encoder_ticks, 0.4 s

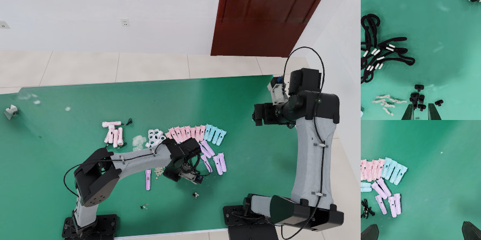R joints -14 77 98 -85 -7 -11, 270 -354 315, 45 1 -89, -1 -100 -2, 92. L joints -62 116 83 -54 0 58, 179 -34 40, 3 -5 -100, -86 51 -4, 17. Camera -85 -31 900, 52 -3 -85, -7 -100 0
1891,2921,3163,1080,1967,1919,92,1338,3371,2997,1433,2047,2711,17

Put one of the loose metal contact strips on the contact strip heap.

1891,2921,3163,1080,1967,1919,92,1317,3209,2799,1487,2060,2508,18
